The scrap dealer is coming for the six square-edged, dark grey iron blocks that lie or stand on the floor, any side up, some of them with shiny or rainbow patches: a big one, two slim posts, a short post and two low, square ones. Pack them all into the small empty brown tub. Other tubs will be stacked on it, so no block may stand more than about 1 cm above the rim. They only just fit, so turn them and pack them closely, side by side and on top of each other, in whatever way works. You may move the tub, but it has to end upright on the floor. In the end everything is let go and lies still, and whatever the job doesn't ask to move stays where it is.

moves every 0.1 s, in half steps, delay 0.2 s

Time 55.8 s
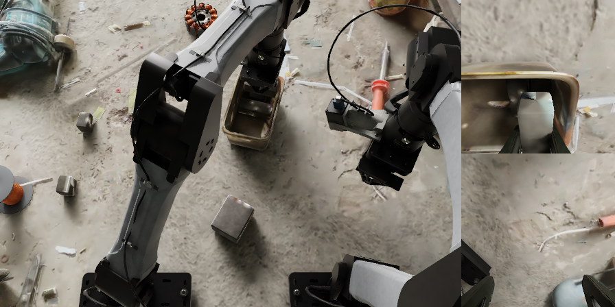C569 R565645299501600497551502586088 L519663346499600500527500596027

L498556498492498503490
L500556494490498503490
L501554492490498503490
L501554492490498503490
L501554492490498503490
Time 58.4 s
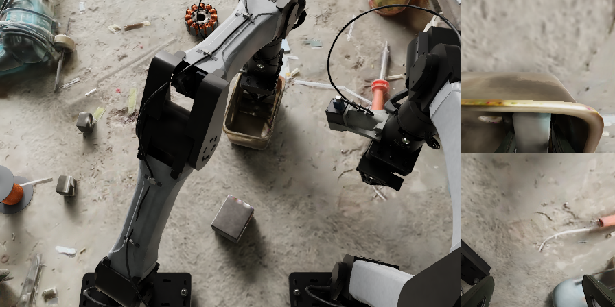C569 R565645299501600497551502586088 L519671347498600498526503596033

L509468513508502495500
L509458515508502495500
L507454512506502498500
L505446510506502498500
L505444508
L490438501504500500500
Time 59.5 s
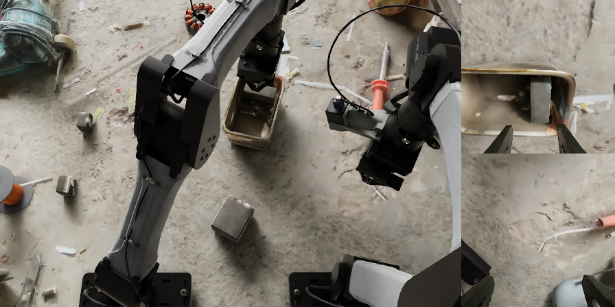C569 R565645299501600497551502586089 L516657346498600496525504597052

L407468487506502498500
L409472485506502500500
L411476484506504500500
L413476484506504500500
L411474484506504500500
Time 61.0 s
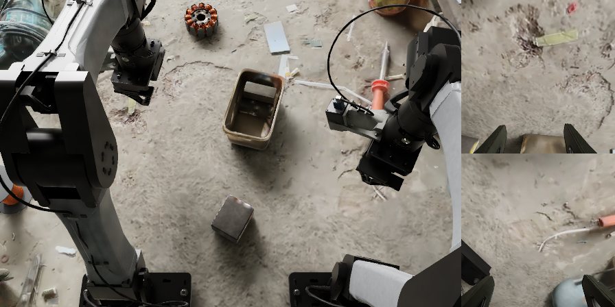C569 R565645299501600497551502586089 L461655339499600495516505599058

L412484482506506502500
L412484480506506502500
L414482482506506504500
L416480482506506504500
L423480486508506503500
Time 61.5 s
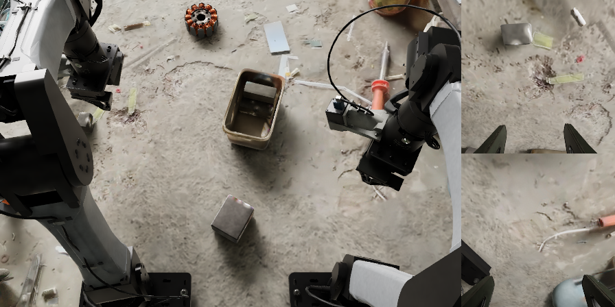C569 R565645299501600497551502586089 L443655336500600495514505599058

L429480489508506503500
L441480494506506504500
L452482499508506503500
L460484503506504504500
L470490502504504504500
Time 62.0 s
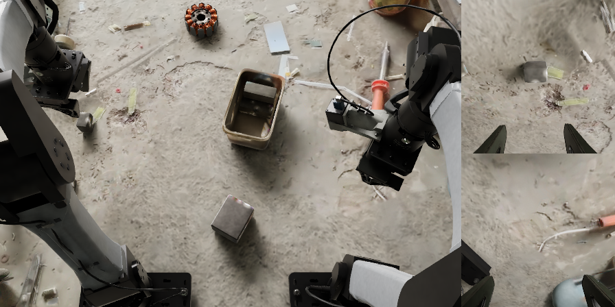C569 R565645299501600497551502586089 L429655333500600496513504599058

L480496505504504504500
L488506505
L490512505504502504500
L490514501
L493520492
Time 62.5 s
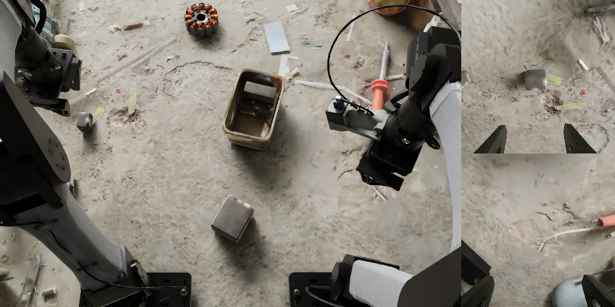C569 R565645299501600497551502586089 L426654333499600499514501599058

L495520490
L495520490
L495514490
L495510492
L493508492
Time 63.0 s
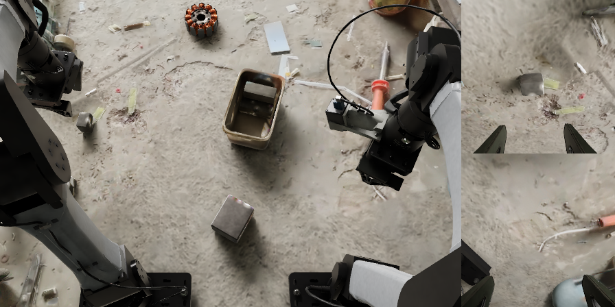C569 R565645299501600497551502586089 L425656334499600500514500599058

L493508492
L495508492
L495508492
L495506492
L494502494
L496500496
hold
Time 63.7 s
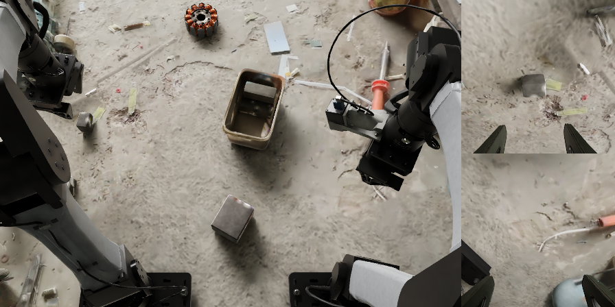C569 R565645299501600497551502586089 L425658333499600499514501599058

hold
hold
hold
hold
hold
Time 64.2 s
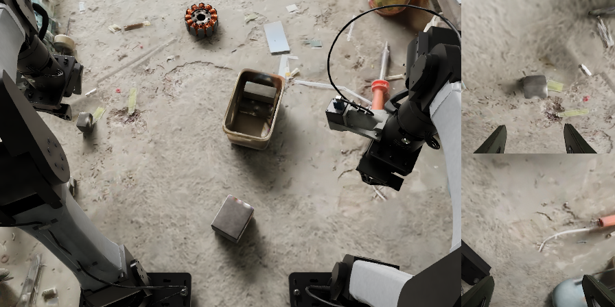C569 R565645299501600497551502586089 L425658333499600499515501599058

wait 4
L498502500500494500500
L498508500500492500500
L498524500500490500500
L498536498500490500500
L500548496498492498500
L500550496498494498500
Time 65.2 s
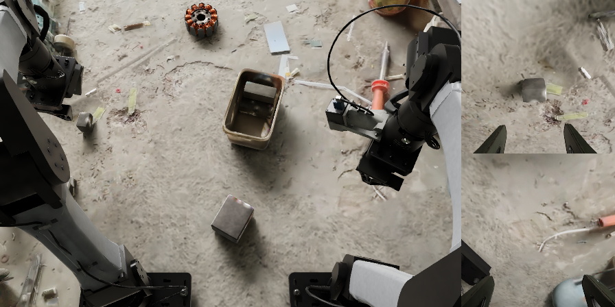C569 R565645299501600497551502586089 L425659333498600500514500599058

L500542496496494498500
L502540494494496498500
L500542494494496498500
L500542494494496496500
L502538494494496496500
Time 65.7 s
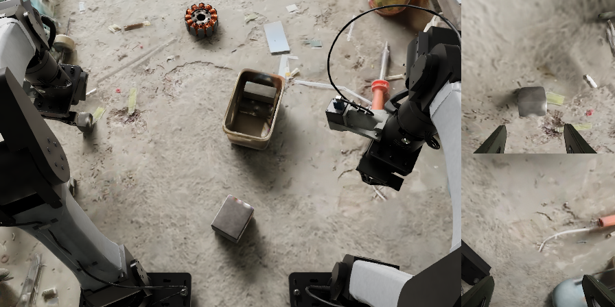C569 R565645299501600497551502586089 L424666334497600502512498599058

L502534494494496496500
L502532494496496496500
L502534494494496496500
L502530494494496496500
L502528496494496496500
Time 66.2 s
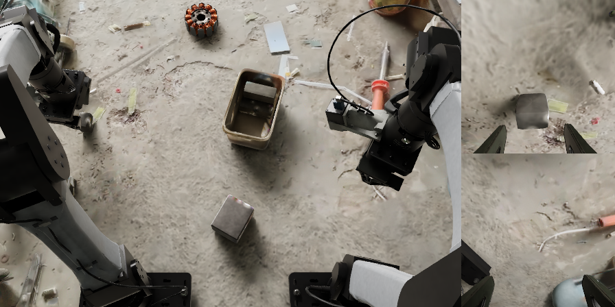C569 R565645299501600497551502586089 L424670334497600502512499599058

L502528496496496496500
L502526496496496496500
L502522494494496496500
L502520494494496496500
L502518496496496496500
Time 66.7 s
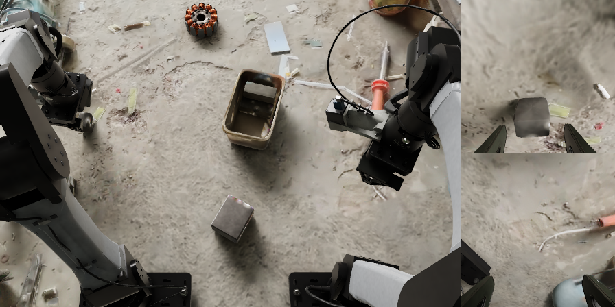C569 R565645299501600497551502586089 L424672334497600502512499599058

L502518496496496496500
L502518496496496496500
L502514496
L500508498
hold
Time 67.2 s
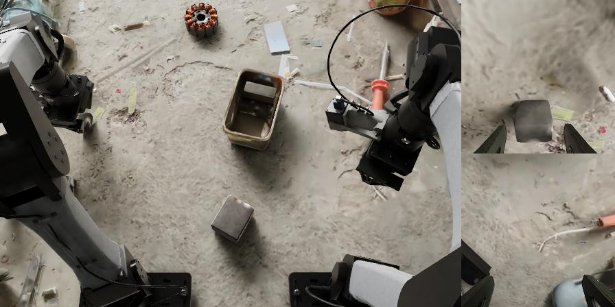C569 R565645299501600497551502586089 L424674333498600500511500599058

hold
hold
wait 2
L502500502500500500460
L502500500500500500460
L502500500500500500464
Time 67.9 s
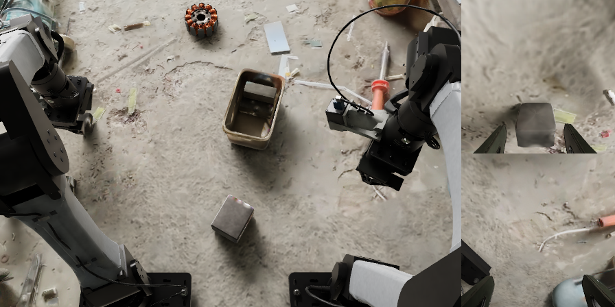C569 R565645299501600497551502586089 L424674333498600499510501599047

L502500502500500500466
L502500502500500500466
L502500502500500500466
L497482512504500502490
L492466525510500503490
L492468525510500503490
L492468525510502503490
L492470523508502503490
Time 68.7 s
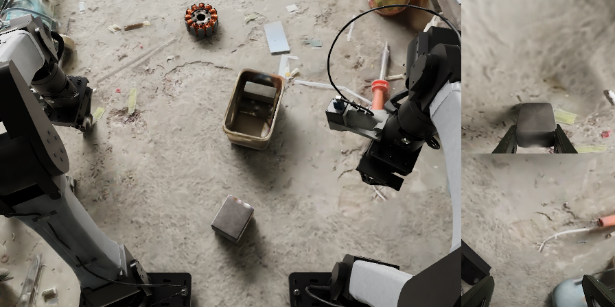C569 R565645299501600497551502586089 L424674333498600499510501600036

L492470523508502503490
L493464517506502504490
L497460508504502502490
L506446506502508502490
L517430507504516502490
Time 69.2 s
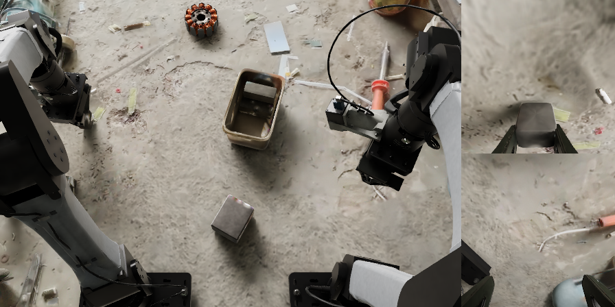C569 R565645299501600497551502586089 L424673334498600500510500600036

L529406518508530505490
L542390521512544505490
L564372525516554505490
L572362527519556507490
L580386524518554505490
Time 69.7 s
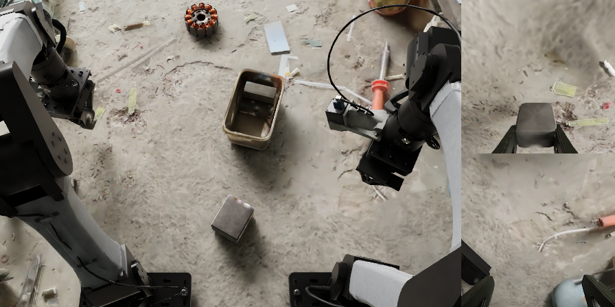C569 R565645299501600497551502586089 L428667331501600493518507598036

L586416522516552505490
L569442515512540503490
L571454511510540503490
L575456513512540503490
L567456513514536503490
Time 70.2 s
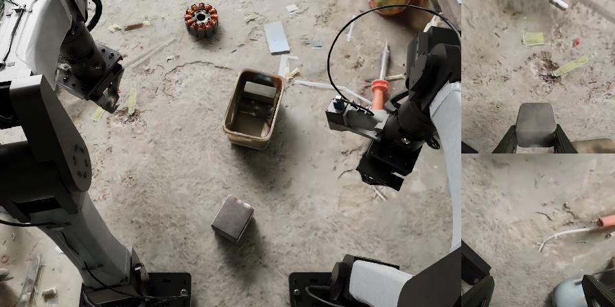C569 R565645299501600497551502586089 L445653333499600495550505587036

L571456511514538501490
L575456511514540501490
L567456509514536501490
L575456511514538501490
L577456514514540501490
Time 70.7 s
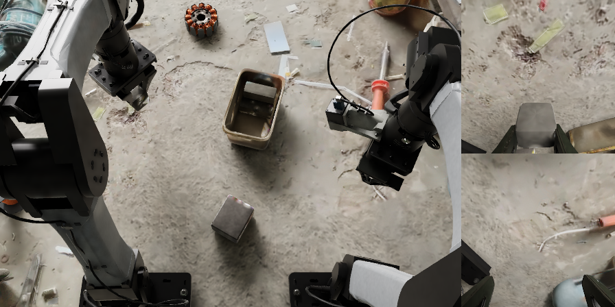C569 R565645299501600497551502586089 L459653334499600495568504573036

L569458513514536501490
L573464513512538499490
L575470511508540499490
L567472513508536501490
L575482513506538502490
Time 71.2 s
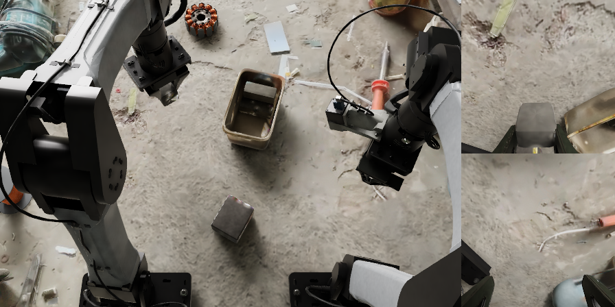C569 R565645299501600497551502586089 L472651335498600498581502558036

L577486510504540502490
L569486509504536502490
L573484511506538500490
L577482510506540500490
L569482511506536500490
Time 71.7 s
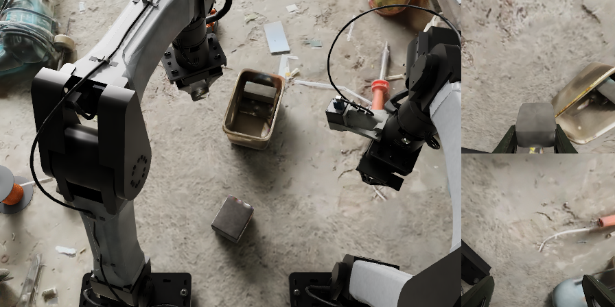C569 R565645299501600497551502586089 L488650336499600500593501536036

L573484509504542500490
L571484509504544500490
L555484508506536500490
L553486506506540500490
L546484505506542500490
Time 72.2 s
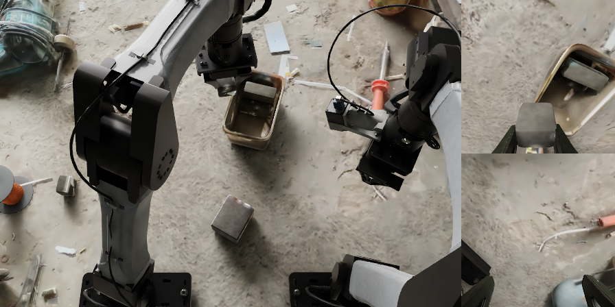C569 R565645299501600497551502586089 L501650338499600500599501514036

L539484507506536500490
L534486504504542500490
L530488504504546500490
L524488504506538500490
L518494501504532500490
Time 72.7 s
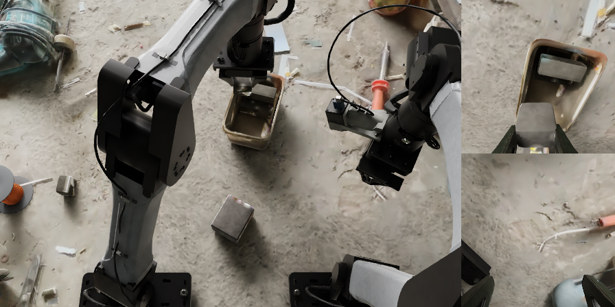C569 R565645299501600497551502586089 L508650338499600500600501493036

L512498501504526500490
L508502499504522500490
L508506499504520500490
L506512496502516502490
L503512492500512502490
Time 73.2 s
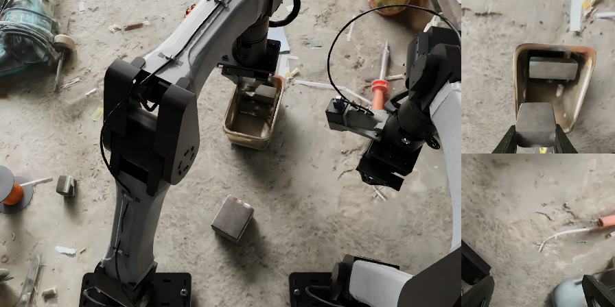C569 R565645299501600497551502586089 L509651339500600501598501478036

L503508492500508502490
L505502492502508500490
L506498494502508500490
L506494494502508500490
L504490494502506500490
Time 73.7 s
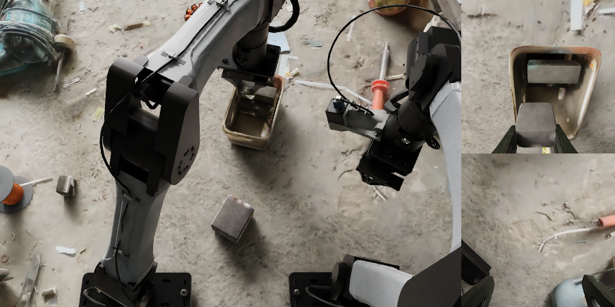C569 R565645299501600497551502586089 L509654339499600501597501476036

L504490494502506500490
L504490494
L504490496
L502488498
L500488500
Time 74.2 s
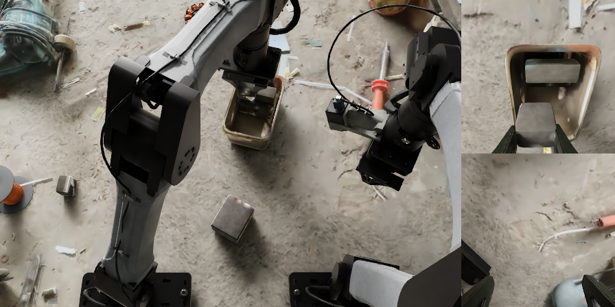C569 R565645299501600497551502586089 L509655339499600500596501473036

L500488500
L500488500
L500490500
L500490500
L500494500
hold
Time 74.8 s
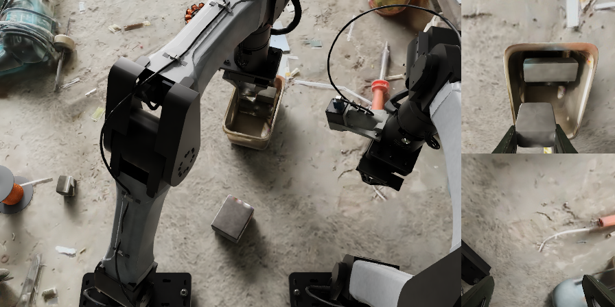C569 R565645299501600497551502586089 L510654338499600501596501472036

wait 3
L498506504
L498510506
L498520506
L496530506
L496540506
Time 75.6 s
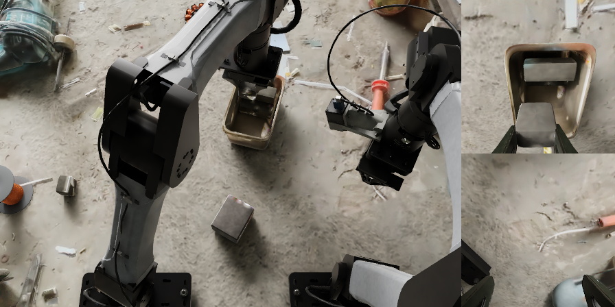C569 R565645299501600497551502586089 L510654339500600502596500472036

L495542508
L495536508
L492534507
L493534509
L493536511
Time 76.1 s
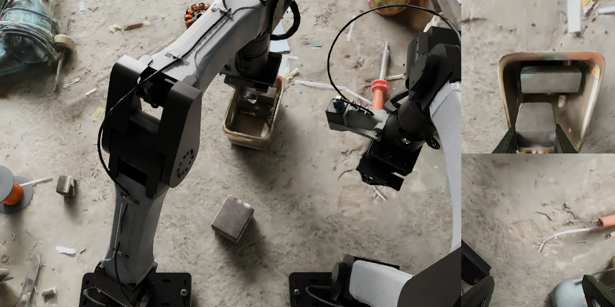C569 R565645299501600497551502586089 L510659339501600503596500472036

L493536509494498502490
L492540507494498502490
L492546505492498503490
L492546503492498505490
L492546503492498505490
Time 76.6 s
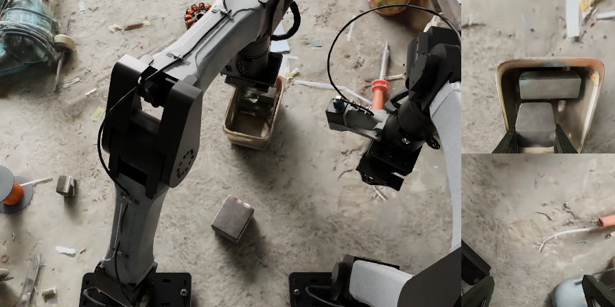C569 R565645299501600497551502586089 L511660341502600505596500472036

L492546503492498505490
L490544501490498505490
L490542501490498505490
L490542501490498505490
L492542501490498505490
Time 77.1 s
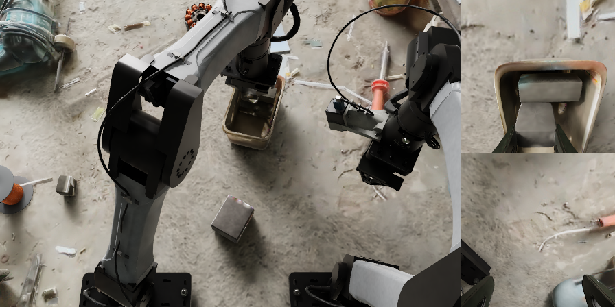C569 R565645299501600497551502586089 L511661341502600505596500472036

L492542501490498505490
L492542501492500505490
L492540503492500505490
L494538504494500502490
L494538504494500502490
L494538504494500502490
L494538504494500502490
L494536504494498502490
L494536504494498502490
L494538504494498502490
L494538504494498502490
L494536504494498502490
L494536504494500502490
L494524502494500502490
L494512500494498502490
L494504498494498502490
L492496497494498502490
L492498495
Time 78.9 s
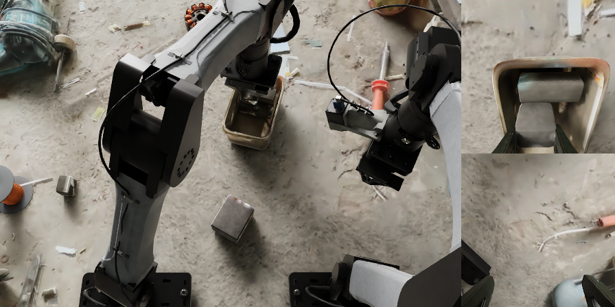C569 R565645299502600497551502586089 L511661340501600504596500472036

L492498497
L494494500
L492500501
L494496502
L494494502
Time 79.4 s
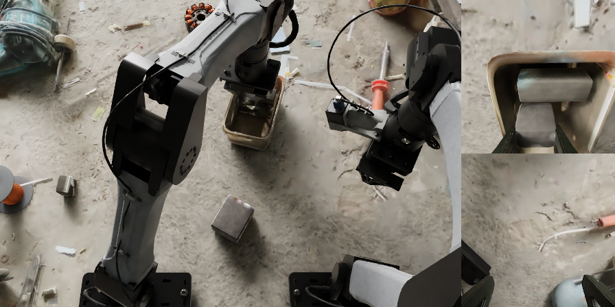C569 R565645299502600497551502586089 L510664339499600500596501472036

L494494504
L494492504
L494488502
L496486504
L496486502
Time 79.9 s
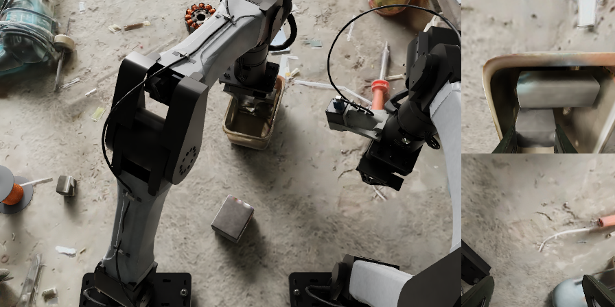C569 R565645299502600497551502586089 L509665338499600500596501472036

L496486502
L496486502
L498486502
L500486502
L502488502
L502488502
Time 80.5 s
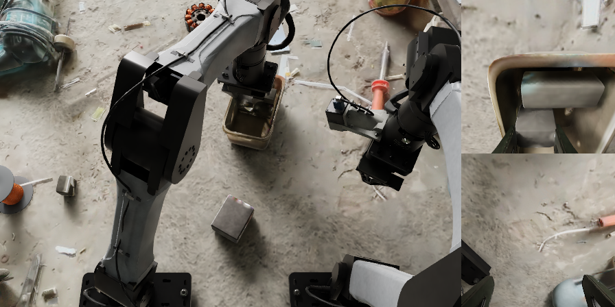C569 R565645299502600497551502586089 L509666339499600500596501473036

L500488502
L500488502
L500488502
L500492500
hold
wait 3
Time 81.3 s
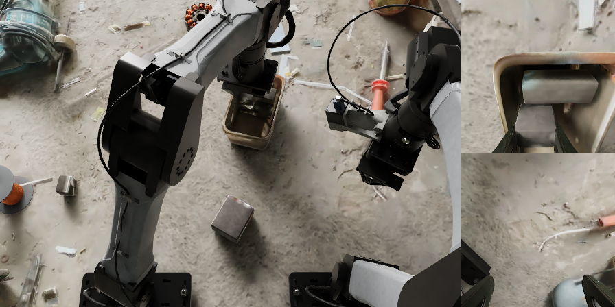C569 R565645299502600497551502586089 L509664339500600501596500473036

L500506500
L502508502
L504510506
L505514508
L507516512
L507518512
L507520512
L509522513
L507522516
L509522515
L507522516
L509522515
L509524515
L509524515
L505522508
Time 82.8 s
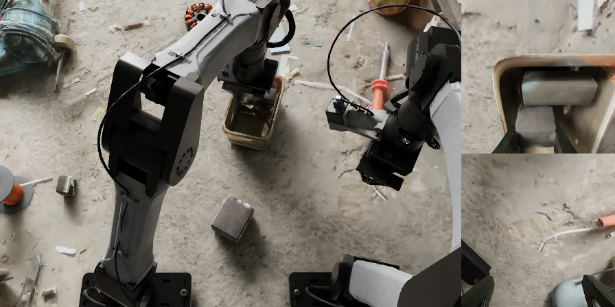C569 R565645299502600497551502586089 L509664340500600502596500473036

L502514504
L502504504
L502498504
hold
hold
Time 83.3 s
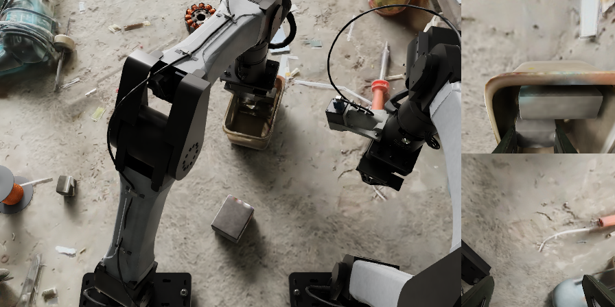C569 R565645299502600497551502586089 L510667341500600501596501473036

L500498502502500500514
L502498502502500500506
hold
L498504494
L497506492
L497506492
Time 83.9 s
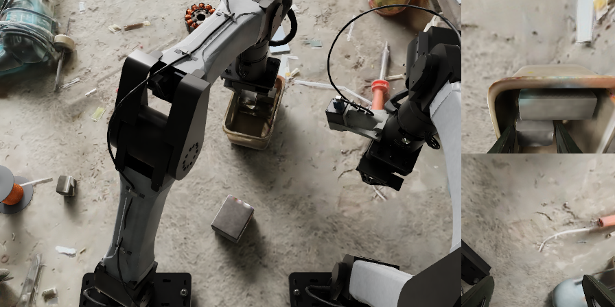C569 R565645299502600497551502586089 L511666342501600502596500473041

L497506492
L500494500500502500500
L505482508504502498500
L504474506
L504466506
L492456499502498500500
L481448493
L461440485504496500506
L442428478506496498506
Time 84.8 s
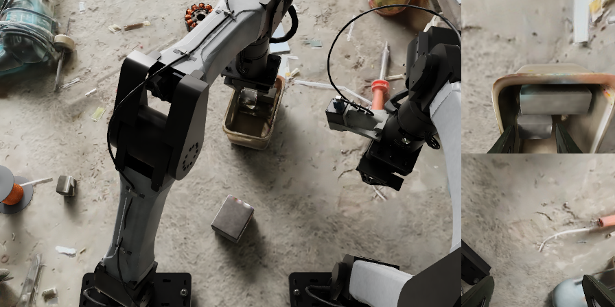C569 R565645299502600497551502586089 L510664342500600502596500473041

L440432474504496498500
L433452467
L429474457498498502500
L420484452
L437482466
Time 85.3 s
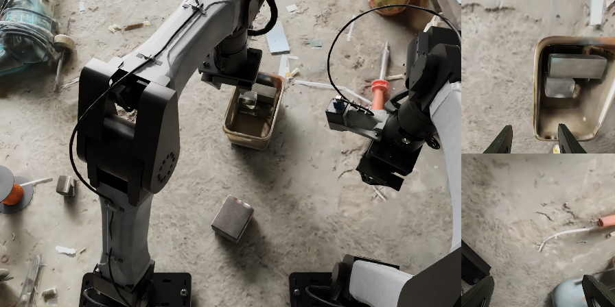C569 R565645299502600497551502586089 L500655337500600502597500476046

L442482470
L442488468502502500500
L433494461
L431494461500500500500
L429492459500498500500
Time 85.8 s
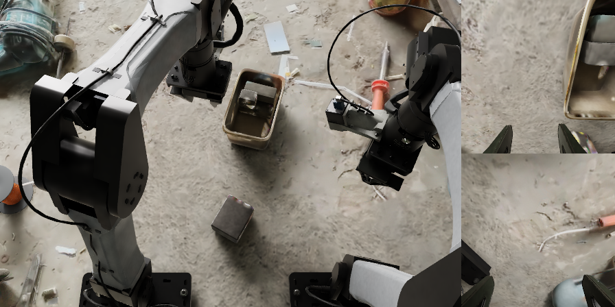C569 R565645299502600497551502586089 L487654330500600501598500478046

L425492457
L421492458502498500500
L441492466
L443492466502500502500
L437496462502500502500
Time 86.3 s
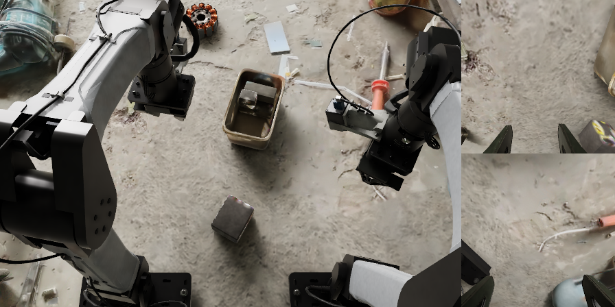C569 R565645299502600497551502586089 L471654323500600500598500482046

L423496456502498502500
L439494466
L441496466502502502500
L437498462500500502500
L423498456
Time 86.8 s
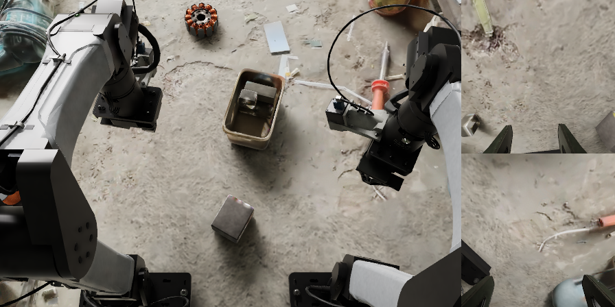C569 R565645299502600497551502586089 L459653317500600501599500486046

L443496466
L443498464500502502500
L439500458
L424500451498498502500
L445498462
